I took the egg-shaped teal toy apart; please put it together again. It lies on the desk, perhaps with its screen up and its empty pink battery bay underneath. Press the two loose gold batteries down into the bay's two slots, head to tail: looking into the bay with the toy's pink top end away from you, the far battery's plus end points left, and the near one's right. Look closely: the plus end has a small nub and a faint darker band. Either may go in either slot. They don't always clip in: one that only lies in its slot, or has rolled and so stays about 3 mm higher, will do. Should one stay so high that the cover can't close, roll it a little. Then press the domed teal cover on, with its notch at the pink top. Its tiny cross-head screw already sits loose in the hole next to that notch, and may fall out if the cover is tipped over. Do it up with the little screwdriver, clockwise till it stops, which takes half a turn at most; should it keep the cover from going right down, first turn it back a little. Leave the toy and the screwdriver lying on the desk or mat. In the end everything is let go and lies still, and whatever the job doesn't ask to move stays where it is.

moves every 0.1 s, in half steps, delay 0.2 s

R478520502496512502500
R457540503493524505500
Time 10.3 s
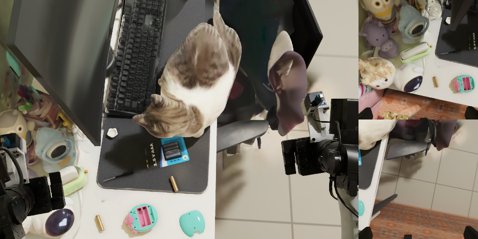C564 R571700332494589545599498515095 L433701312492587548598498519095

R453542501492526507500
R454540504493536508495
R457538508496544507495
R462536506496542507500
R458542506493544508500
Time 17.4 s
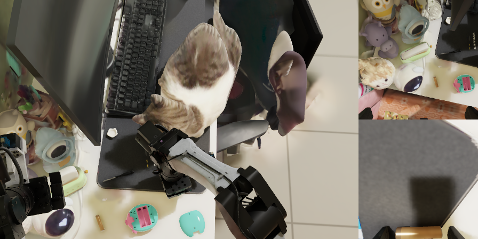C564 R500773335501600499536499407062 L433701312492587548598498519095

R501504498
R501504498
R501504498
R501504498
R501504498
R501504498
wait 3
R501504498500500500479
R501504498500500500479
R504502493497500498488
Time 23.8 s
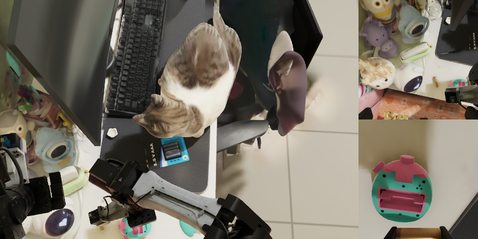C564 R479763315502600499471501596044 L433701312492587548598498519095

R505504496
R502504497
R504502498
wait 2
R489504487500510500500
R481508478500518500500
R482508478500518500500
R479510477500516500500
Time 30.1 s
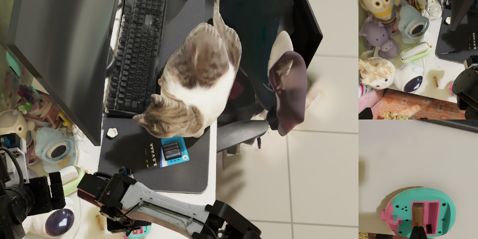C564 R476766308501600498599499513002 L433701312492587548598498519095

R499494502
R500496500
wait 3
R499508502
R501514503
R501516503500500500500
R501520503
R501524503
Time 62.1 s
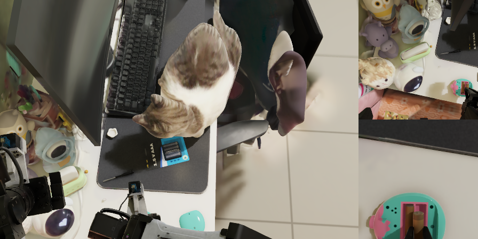C564 R482767309497591540599499510010 L433701312492587548598498519095

R502500505
R500498504
R500498504
R500498504
hold
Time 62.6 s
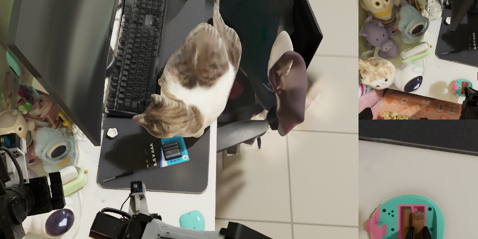C564 R482768309497591540600499508010 L433701312492587548598498519095

hold
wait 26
R500500500500500500506
R500498500500498500506
hold
hold
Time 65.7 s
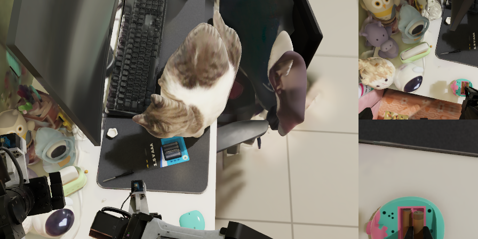C564 R482767310497591541600500507013 L433701312492587548598498519095

R500498500500500500491
R501496498500500500491
R501498498
hold
R503506499
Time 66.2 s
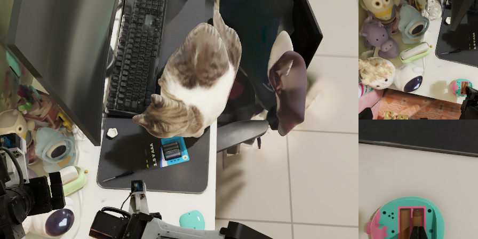C564 R482767310497591541600500507002 L433701312492587548598498519095

R504510498499500497500
R504512498
R504512498
R504512498
R504512498
R504512498
R504512498
R505510496
R505510496
R506510494
R506510494
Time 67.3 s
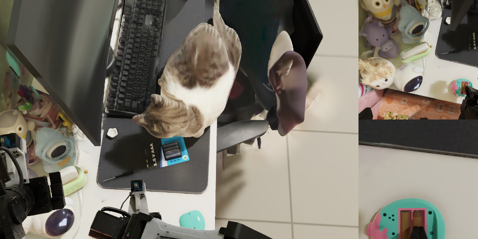C564 R482768310497591542600500507002 L433701312492587548598498519095

R506510497
R506510497
R506510497
R506510494
R506506497
R506504497
R509504496
R511504497
R514504496
R516504495
R514504496
R514504496
R514504496
R514504496
R514504496
R514504496
R514504496
R514504496
R514504496
R514504496
R514504496
R514504496
R514504496
R516504495
R518502496
R521502496
R521502496
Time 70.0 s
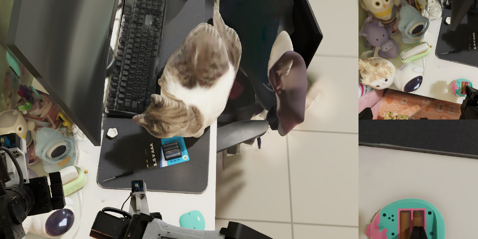C564 R482768310497591542600501507002 L433701312492587548598498519095

R521500496
R521500496496500495500
R521502496496500495500
R521502496496500495500
R521502496496498495500
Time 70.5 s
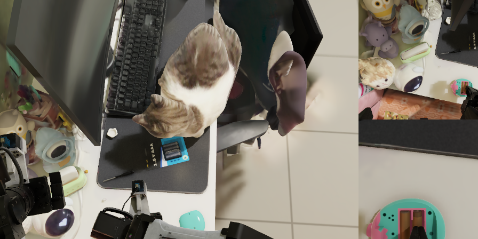C564 R482768310496590543600502507002 L433701312492587548598498519095

R521502496496500495500
R521502496497500494500
R521502496495500493500
R521502496495500493500
R521500496495500493500
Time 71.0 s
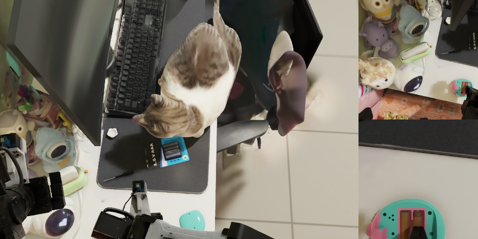C564 R482768310495590543600502507002 L433701312492587548598498519095

R523502497495500493500
R521502496495500493500
R521500496495500493500
R515506494495500493500
R510508494493500492500
R507510492493500492500
R509516492493500489500
R513520489493500489500
R514522487493500489500
R518526485491500488500
R517526487490500490500
R517526487490500490500
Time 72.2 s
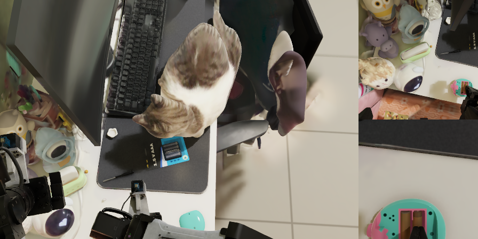C564 R482768310496590543600501507002 L433701312492587548598498519095

R517524487490500490500
R517524487490500490500
R517524487490500490500
R515526486490500490500
R515524486489500491500
R517526487490500490500
R517526487490500490500
R517524487490500490500
R517526487489500491500
R517526487489500491500
R517524487490500490500
R509506492494500494500
R502488497497500498500
R500466496
R500444496
R506434497497488501506
R508426502500476504506
R516436504501462507509
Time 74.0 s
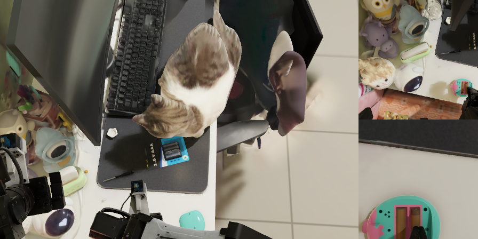C564 R483766310500591541600496508003 L433701312492587548598498519095

R522442506501452510507
R519454506502444513510
R509462508502440513506
R501462510503438515510
R497460510506436517507
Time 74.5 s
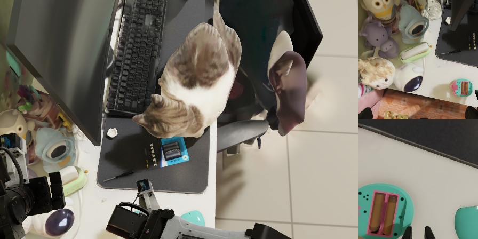C564 R492764309495593536595494529016 L433701312492587548598498519095

R497458510505434519510
R496458507505434519507
R494456510507434520510
R495458509507432520507
R496460507508432518510
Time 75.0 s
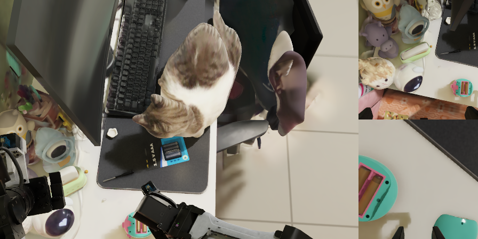C564 R498766310483595528580496560032 L433701312492587548598498519095

R497460505508432518506
R498460503508432518509
R499462502505430519507
R501462503507430520510
R502462501506430517507
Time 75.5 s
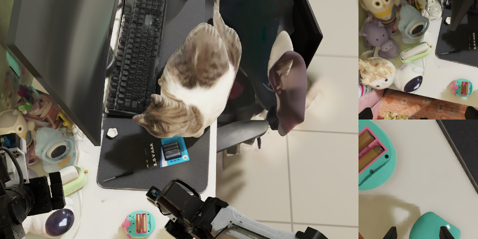C564 R504767311474595517554500584047 L433701312492587548598498519095

R505464498506430517510
R506464497506430517507
R509466496506430517510
R510468494505430516507
R499468493506446515500
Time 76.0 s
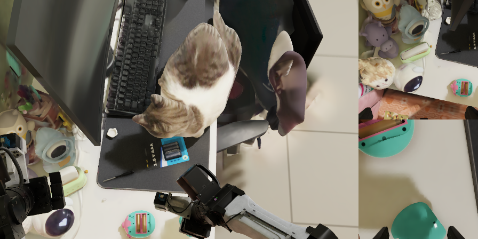C564 R509767313467594504522503598063 L433701312492587548598498519095

R498468496504450514506
R494466499506454515506
R496466502503456515500
R493468505504468514500
R494468503504468514507
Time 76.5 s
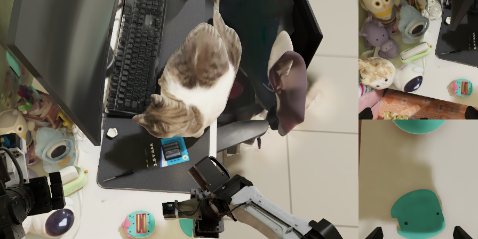C564 R513768312465594493492505600073 L433701312492587548598498519095

R494468503504468514507
R497468505504466514500
R497468505504466514500
R492468502502474513500
R488468500502484513500
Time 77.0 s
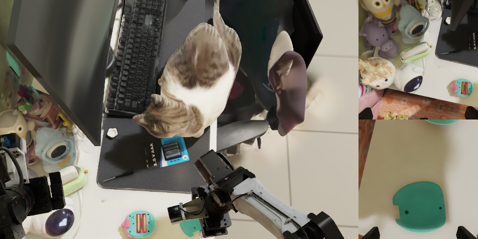C564 R516768312466593487475505597080 L433701312492587548598498519095

R486468501502490513500
R485468503502494513500
R484468505502496513500
R484468505502498513500
R485470506501498510500
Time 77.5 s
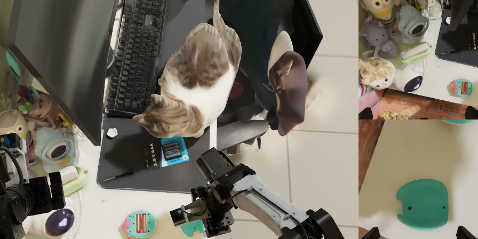C564 R516768311467593484467505594080 L433701312492587548598498519095

R488476505502498508500
R494482503503500506500
R497490501
R500496500
hold
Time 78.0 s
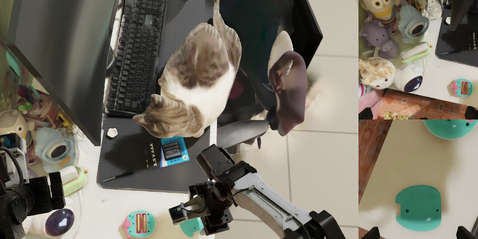C564 R514764312462591483466503594080 L433701312492587548598498519095

R503504499
R503504499
R503504499
R503504499
R503504499
R503504499
R503504499
R501504498
R494520494
R488530493501498498500
R482536495
R482528499
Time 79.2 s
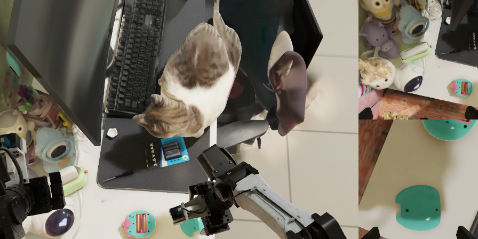C564 R514765312462591484466502594080 L433701312492587548598498519095

R484528500501500498492
R487528502502502497492
R487528499
R488530498
R488528500
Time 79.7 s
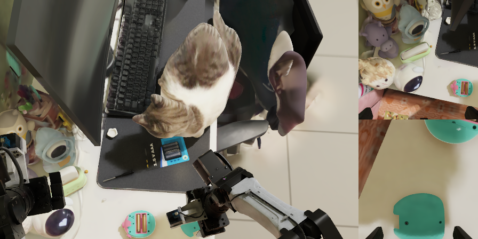C564 R512769311461591484465501594073 L433701312492587548598498519095

R490528501502500497500
R490526501
R493520501
R495516502
R497512501
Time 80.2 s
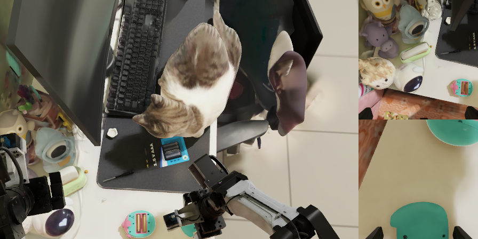C564 R510772310461591485465501594073 L433701312492587548598498519095

R499512502
R500512500
R500512500
R500510500
R500506500
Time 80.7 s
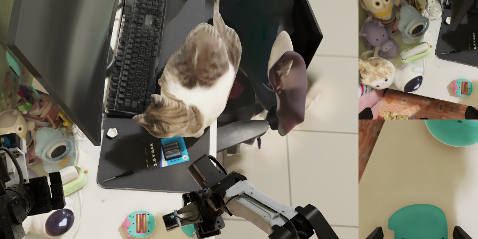C564 R510772310462591485465501594073 L433701312492587548598498519095

hold
hold
hold
hold
R498500499500500500480
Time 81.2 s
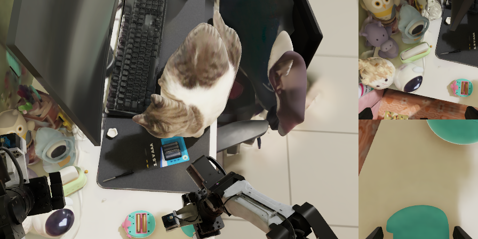C564 R510773310463592485466501594073 L433701312492587548598498519095

R498500499500500500480
R500500500500500500489
R500500500500500500493
R500500500500500500493
R500500500500500500493
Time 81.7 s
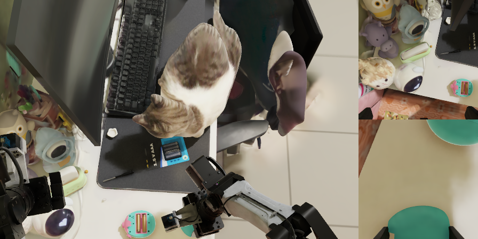C564 R510773310463592485465501594060 L433701312492587548598498519095

R500472500
R500442500
R497414501500504500490
R493390505502508504490
R482406504502524504490
R479434497499538502490
R476466493498548499490
R472478500498556499490
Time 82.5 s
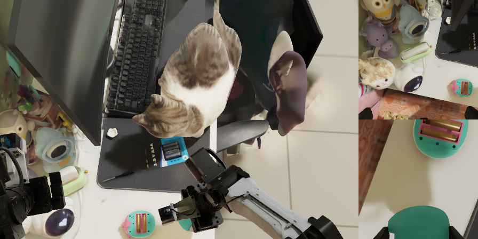C564 R508761311461591488471500596060 L433701312492587548598498519095

R470482508502560501490
R469484515502562504490
R466484520506564506490
R465482521508564507490
R462480522508564507490
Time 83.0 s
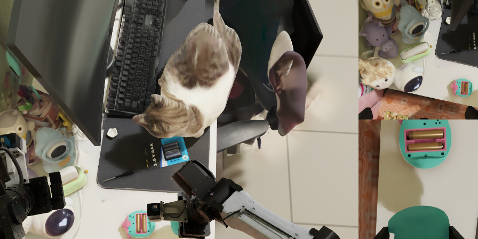C564 R504760309463593496501504600060 L433701312492587548598498519095

R461478524509566508490
R463478525509566508490
R462480527508566509490
R461482528507566508490
R458482529507566508490
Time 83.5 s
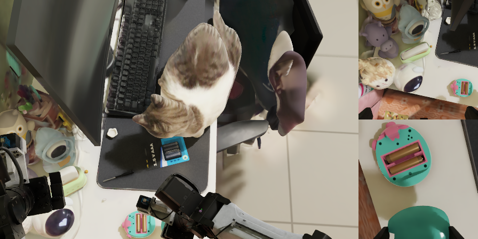C564 R498761308466594511535502594060 L433701312492587548598498519095

R455480530509566508490
R453476531510566510490
R455474532510566510490
R457476531511566509490
R462478527509566508490
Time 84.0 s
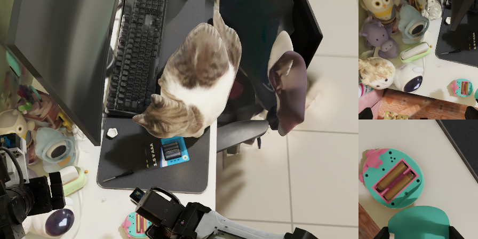C564 R493762308474594522565500576060 L433701312492587548598498519095

R466480524509566505490
R469482522509566505490
R469482522509566505490
R472482521509564505490
R476484518508560502490
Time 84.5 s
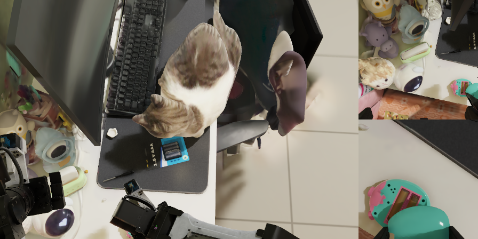C564 R485762310484593533589499545060 L433701312492587548598498519095

R485484519508548502490
R493488517508538502490
R498492515509530500490
R495496513509526500490
R488498514509524500490
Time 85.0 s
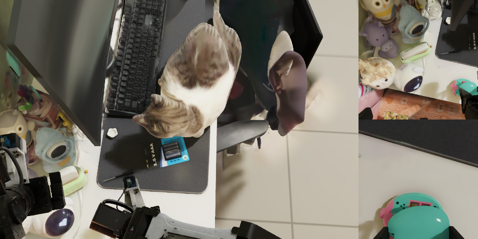C564 R481762310493593537598500519060 L433701312492587548598498519095

R486498513508524502490
R489492515508518502490
R494488515509512500490
R496484516509506500490
R494482515509504500490
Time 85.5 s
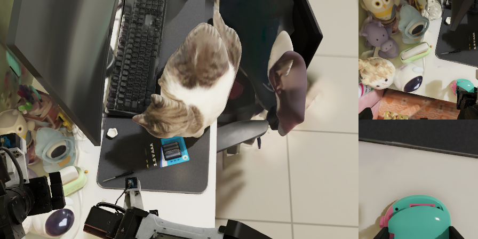C564 R480765310497593537600499508060 L433701312492587548598498519095

R494484515509502500490
R494484515509502500490
R496486511509502500490
R498492508
R501496503
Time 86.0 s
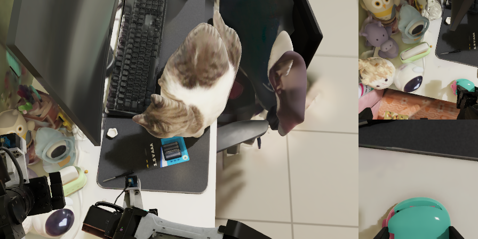C564 R479764311498592539600500507060 L433701312492587548598498519095

hold
hold
hold
hold
R499506497499508502490
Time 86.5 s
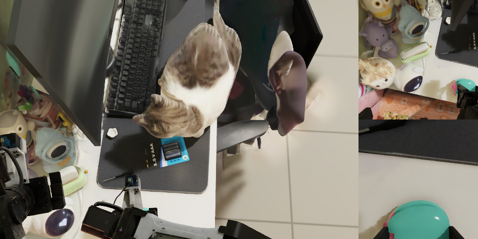C564 R479763312498591541600499506060 L433701312492587548598498519095

R500512496499516502490
R501516494499524502490
R503516495498522499490
R505512496500516500490
R505510498500508500490
R505508498
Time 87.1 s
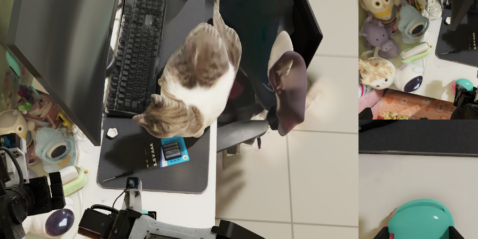C564 R479765311502591541600500496060 L433701312492587548598498519095

R505506498
R505506498
R505506498
R505506498
R505506498
R505508498
R505506498
R505506498
R504504500
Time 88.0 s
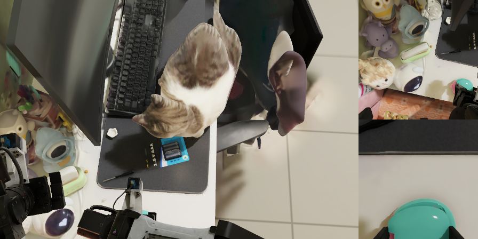C564 R479765311502591541600500495060 L433701312492587548598498519095

hold
hold
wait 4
R500500500500494500490
R500500500500488500490
R500498500500488500490
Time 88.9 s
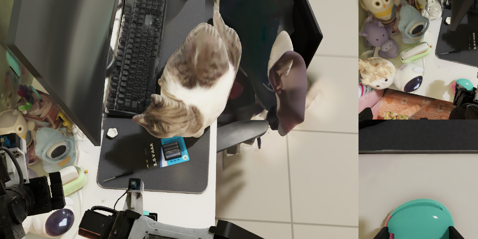C564 R479766311503591541600500495060 L433701312492587548598498519095

R499498497497490501490
R498498495496494500490
R498498495495496502490
R498498495
R498498495
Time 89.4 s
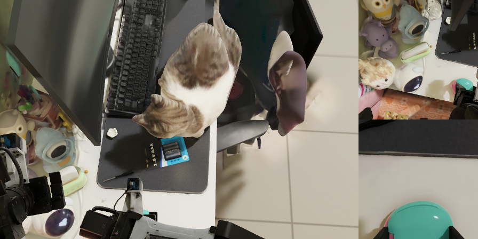C564 R479766311502590543600499498060 L433701312492587548598498519095

R498498495
R498498495
R498498495
R498498495
R498498496
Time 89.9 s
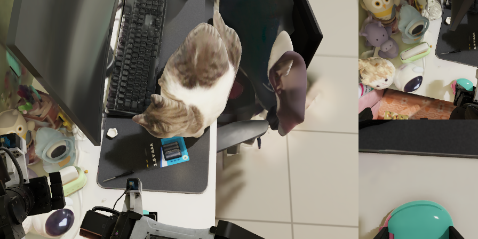C564 R479767311501591542600498500060 L433701312492587548598498519095

R499498497
hold
hold
hold
hold
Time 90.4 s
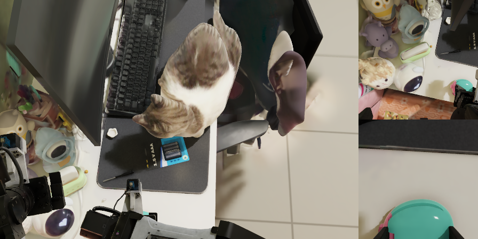C564 R479766310500591540600499501060 L433701312492587548598498519095

R498498503503510499490
R498498503503518499490
R500498504503516499490
R499500506503512499490
R501504507502508497490
R500504509502506497490
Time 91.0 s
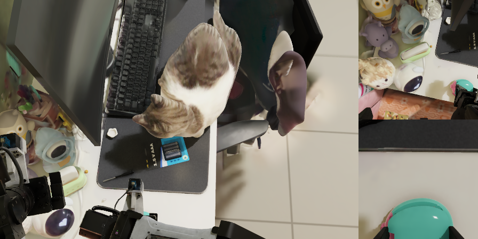C564 R479766310501592540600501495060 L433701312492587548598498519095

R498504508503504495490
R495504509505502496490
R498504508
R502502508
R502500508
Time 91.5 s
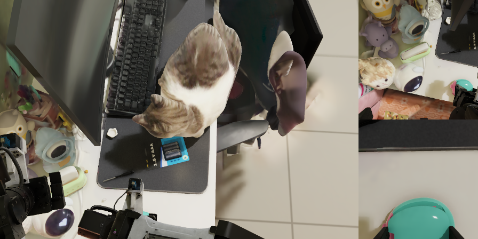C564 R479766310502592540600500493060 L433701312492587548598498519095

R502500505
R500500504
hold
hold
hold
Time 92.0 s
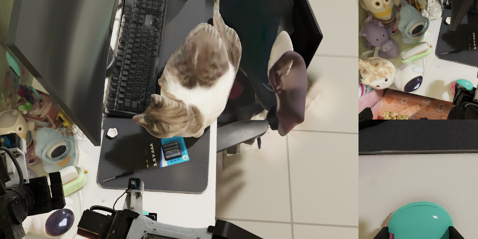C564 R479766311504591541600499493060 L433701312492587548598498519095

hold
R500500496499504502490
R501500494499510502490
R501500494500508500490
R501500494
R501500494
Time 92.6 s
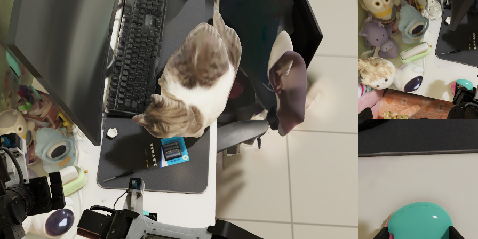C564 R479766311504591541599500490060 L433701312492587548598498519095

R501500494
R498500495
R498500495
hold
hold
